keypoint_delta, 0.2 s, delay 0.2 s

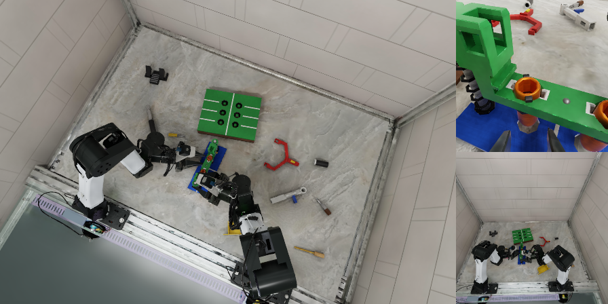R -99 923 145, -88 28 39, -41 1 -91, 46. L -96 984 234, 96 28 -4, -4 0 -100, 29. Camera 1012, 0 97 26, 100 0 0

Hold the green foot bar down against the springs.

R500500500481500459518500541 L513504498500499509499499500
